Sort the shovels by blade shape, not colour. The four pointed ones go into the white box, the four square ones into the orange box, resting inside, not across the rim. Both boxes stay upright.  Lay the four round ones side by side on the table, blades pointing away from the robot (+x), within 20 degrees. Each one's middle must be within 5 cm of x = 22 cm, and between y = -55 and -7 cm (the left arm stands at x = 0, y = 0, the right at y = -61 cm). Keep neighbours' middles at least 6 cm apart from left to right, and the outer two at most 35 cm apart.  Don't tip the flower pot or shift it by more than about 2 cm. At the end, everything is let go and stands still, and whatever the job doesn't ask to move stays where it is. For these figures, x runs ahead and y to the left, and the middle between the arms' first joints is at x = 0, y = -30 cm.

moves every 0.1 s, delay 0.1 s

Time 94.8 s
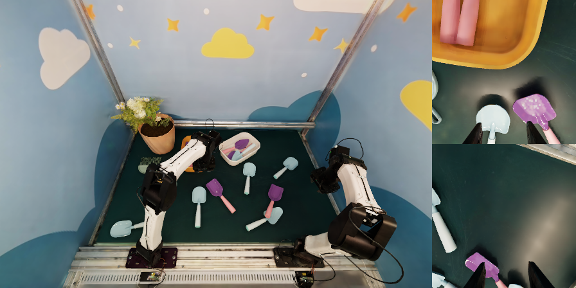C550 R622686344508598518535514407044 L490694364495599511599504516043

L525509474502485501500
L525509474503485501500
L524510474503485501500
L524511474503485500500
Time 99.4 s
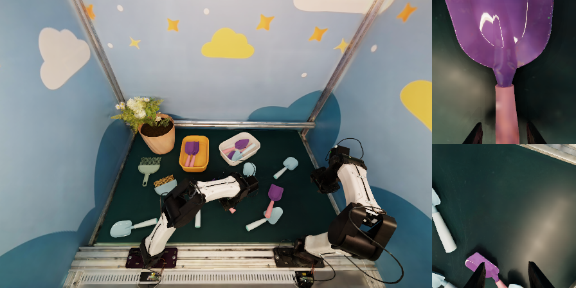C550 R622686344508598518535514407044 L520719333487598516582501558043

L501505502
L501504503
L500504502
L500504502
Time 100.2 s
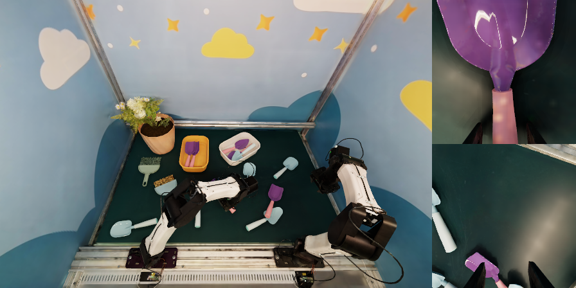C550 R622686344508598518535514407044 L520720334488598516582500558043

L500500500500500500466
L500500500500500500466
L499500500500500500481
L499500500500500500487
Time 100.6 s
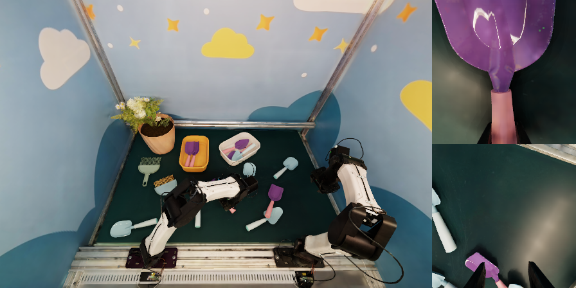C550 R622686344508598518535514407044 L520720334489598517582500558022

L499500500500500500487
L499500500500500500487
L499490500
L499480500
L499468500
L501455500
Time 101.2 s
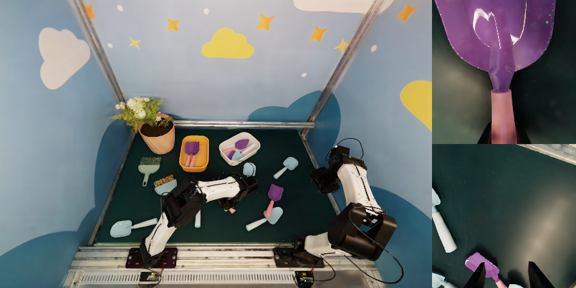C550 R622686344508598518535514407044 L520720334487598516582501558022

L503459500
L501468499
L498477497
L499481498
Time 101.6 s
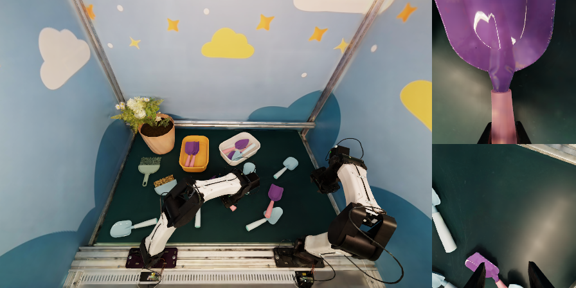C550 R622686344508598518535514407044 L520714334486598515582502558022

L502481499502500497490
L503481500502500497490
L503482500502500497490
L504487501502500498490
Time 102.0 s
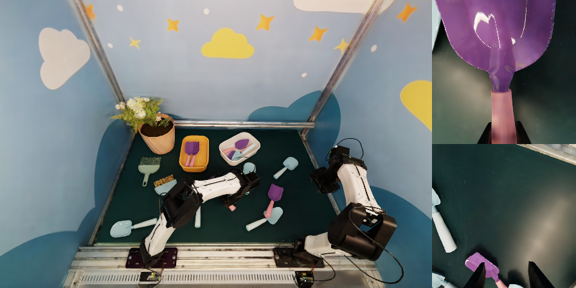C550 R622686344508598518535514407044 L519711334486598515582502558022

L502494500
hold
L499502500
L500502500
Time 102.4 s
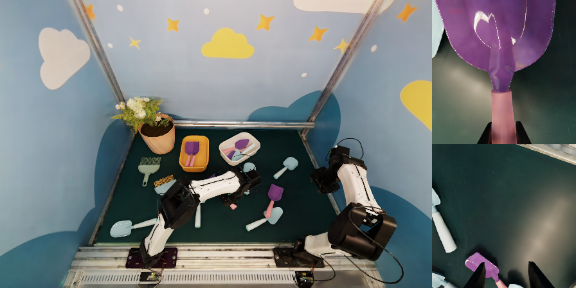C550 R622686344508598518535514407044 L520708334488598517582500558022

L500502501
L500502500
hold
hold
L500502500
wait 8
L497489504499502500490
L493477509499505499490
L486470518499508499490
L480467524499510499490
L474468529499512499490
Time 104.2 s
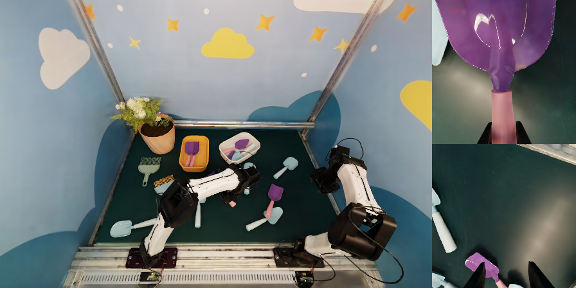C550 R622686344508598518535514407044 L518705338488598517583500556022

L473470530499513498490
L474474529499514498490
L475477530499515498490
L476480530499515497490
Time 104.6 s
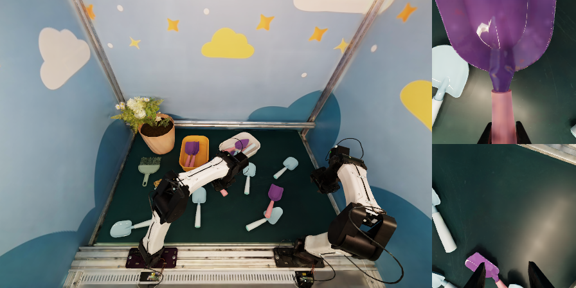C550 R622686344508598518535514407044 L509699348489598517587501550022

L477481531500515496490
L477482531500515496490
L478482533501515496490
L480483534501515495490
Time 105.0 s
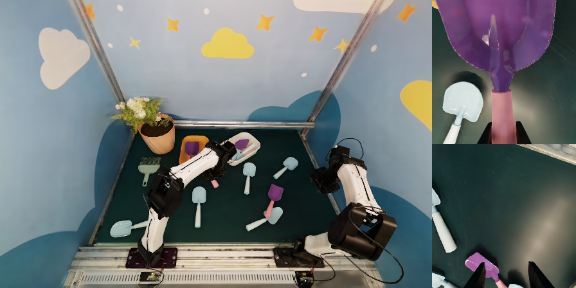C550 R622686344508598518535514407044 L499697358490598516591503542022

L480486535501515496490
L479491534500515496490
L479497534500515497490
L478504534499515498490
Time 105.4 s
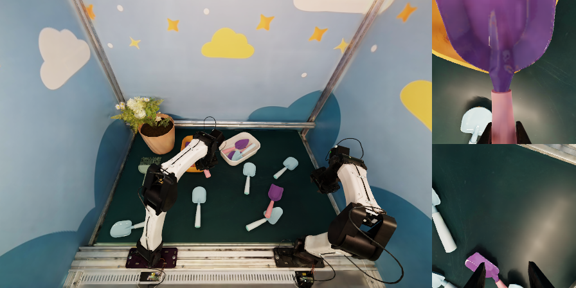C550 R622686344508598518535514407044 L490692369494598519594499533022

L479507535498515498490
L480507538499516498490
L480507538500516497490
L487506526500513498490
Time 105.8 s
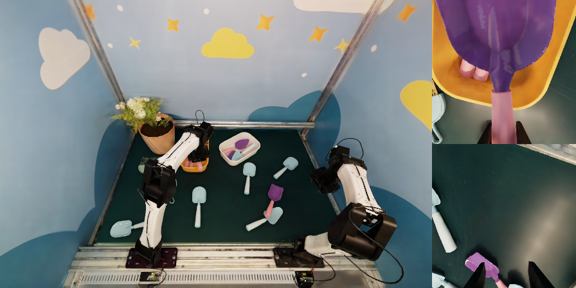C550 R622686344508598518535514407044 L481693381496598518597499524022

L486508526499513498490
L486509530500513497490
L491508526500512497490
L486513526500512497490
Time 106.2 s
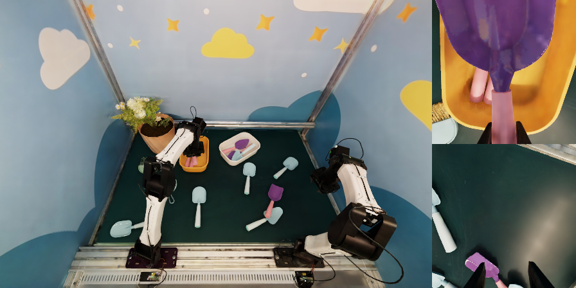C550 R622686344508598518535514407044 L475695389498598518599499516022

L486515525500512497490
L492513522501511497490
L495517517501510497490
L500519513501509497490
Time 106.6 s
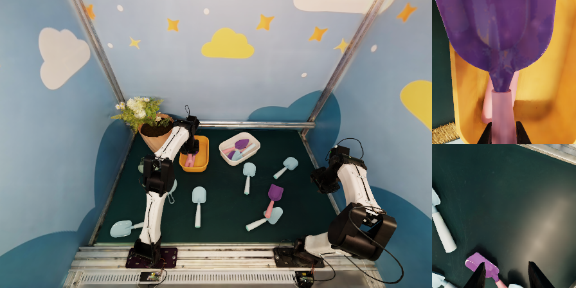C550 R622686344508598518535514407044 L469699395499599517600499509022

L504515511502508497490
L506520507501506497490
L506522504501504497490
L506522504501504497490
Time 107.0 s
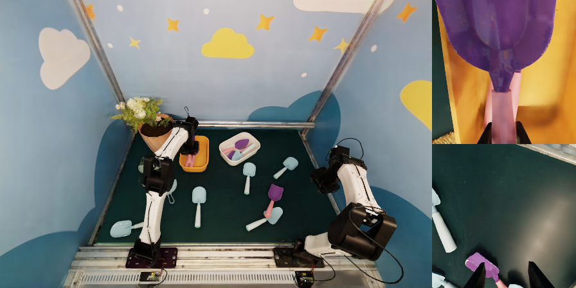C550 R622686344508598518535514407044 L468702395500599517600499504022

L507515505503503496490
L508508508504503496490
L508506507504503496490
L508504507505503496490
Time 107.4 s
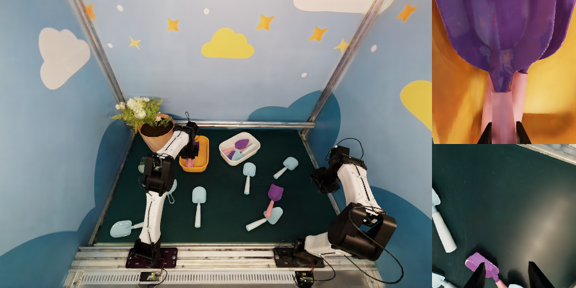C550 R622686344508598518535514407044 L468709394499599514600500504022

L507505505504502496490
L507501505504502496490
L508494508505502496490
L508492509506503496490
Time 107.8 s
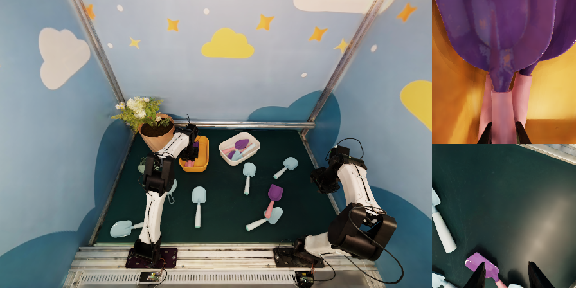C550 R622686344508598518535514407044 L468713394499599514600500504022

L507492507505503496490
L507492506505502496490
L507491506504502496490
L506490506504502496490
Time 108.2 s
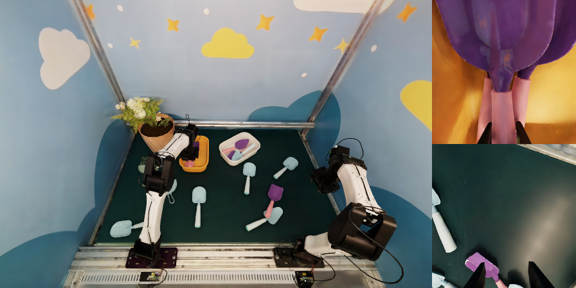C550 R622686344508598518535514407044 L469713394500599515600499504022

L505489505504502497490
L503491504503502498490
L501494502
hold
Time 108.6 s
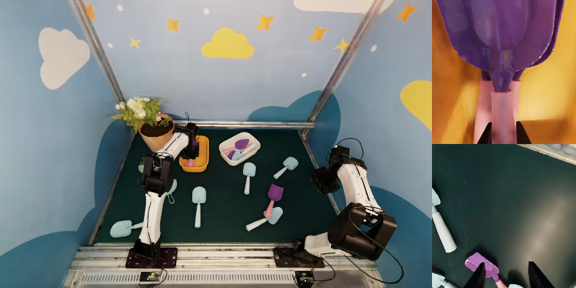C550 R622686344508598518535514407044 L470710396504598519600496502022

L499503499
L499503499
L499503499
L499503499
L499503499
L499503499
L499503499
L499503499
L499503499
L499503499
L499503499
L500503499
L500503499
L499502499
L499502500
L499502500499499501514
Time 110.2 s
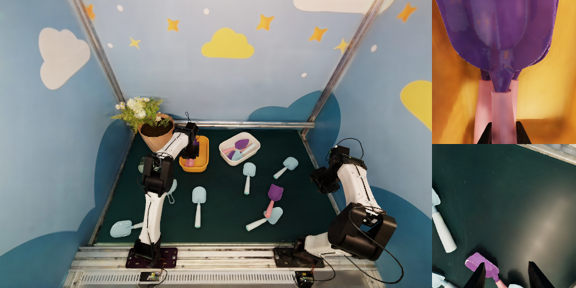C550 R622686344508598518535514407044 L470710396504598519600496501022

L500502500500500501513
L500502501500499500511
L500502501
L500502501
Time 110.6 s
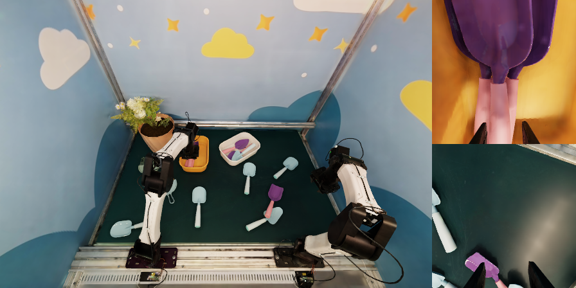C550 R622686344508598518535514407044 L470710395504598518600496501034

L500502501
L500487501
L500473501
L498463498499495500510
L496461493497491500510
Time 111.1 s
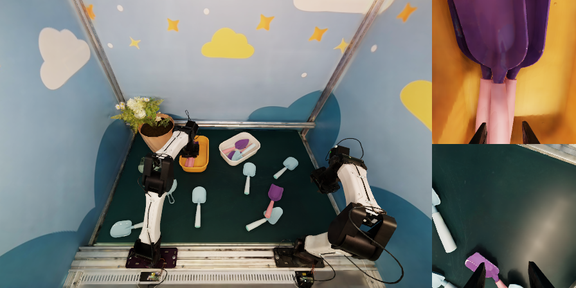C550 R622686344508598518535514407044 L470706397504598520600496502036

L490472479493485499505
L485483468490480499500
L479492457488476499500
L476487453491474499500
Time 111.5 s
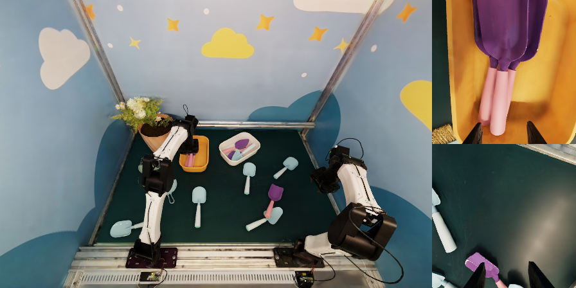C550 R622686344508598518535514407044 L469699394503599516599495514043

L473479454495473499500
L473476457498473499500
L474480459499474500500
L474487459498474500500
